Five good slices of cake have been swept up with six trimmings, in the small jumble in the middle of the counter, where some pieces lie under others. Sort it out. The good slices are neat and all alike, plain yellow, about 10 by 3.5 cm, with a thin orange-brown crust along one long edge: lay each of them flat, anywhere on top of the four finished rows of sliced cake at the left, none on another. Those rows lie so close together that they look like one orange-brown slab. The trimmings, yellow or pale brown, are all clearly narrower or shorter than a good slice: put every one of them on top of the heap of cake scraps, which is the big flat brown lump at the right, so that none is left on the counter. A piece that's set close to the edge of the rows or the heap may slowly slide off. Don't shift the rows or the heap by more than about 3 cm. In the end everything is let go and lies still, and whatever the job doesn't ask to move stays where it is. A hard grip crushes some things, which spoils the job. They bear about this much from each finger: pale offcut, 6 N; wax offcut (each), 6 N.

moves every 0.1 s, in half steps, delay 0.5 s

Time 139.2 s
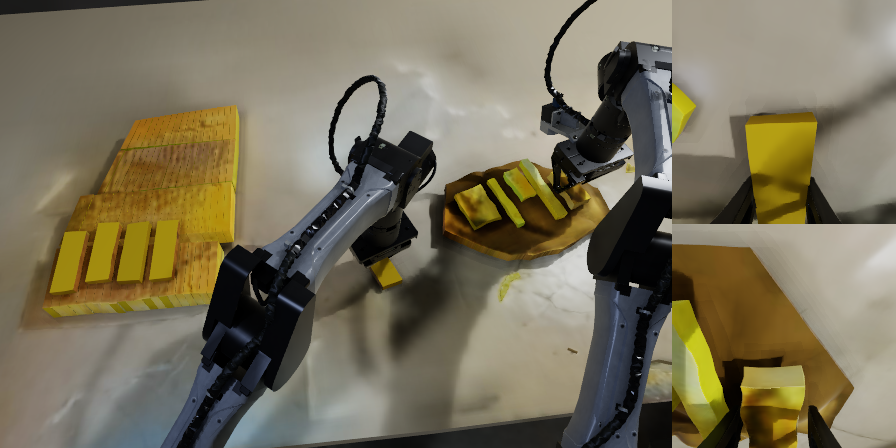C557 R601660375501600506593497538047 L517674344503600503589496545029

R422486492502512500500 L500456502502500496500
R424498482498516500500 L498452498502500498500
R420496478500520500500 L495448495502500498500
R415488487506520499500 L480436497502502498500
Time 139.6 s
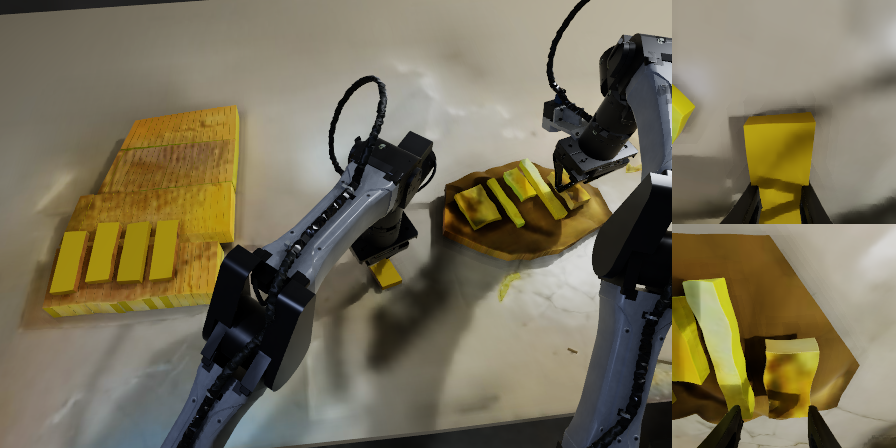C557 R595657370501600501594499535047 L517674344503600503589496545029

R411488487508522499500 L462436495500504500500
R415490489508524499500 L452426496500508500500
R417494489506524501500 L432430499500512500500
R417496487506526501500 L413440499498514502500
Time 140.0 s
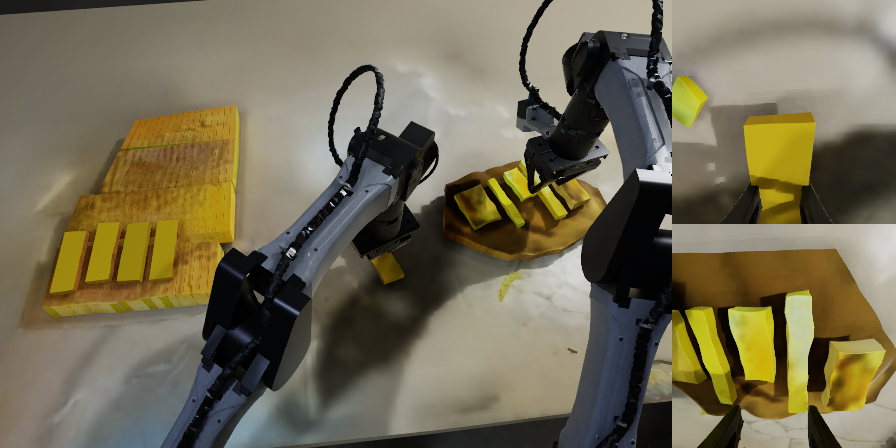C557 R584656367500600499595500531047 L517669345504600505589494544029

R417498483504526501500 L404454496496516503500
R441496488504520501500 L432472497498514502500
R441494490506522501500 L436486496498518502500
R435494488506522501500 L432492497498520500500
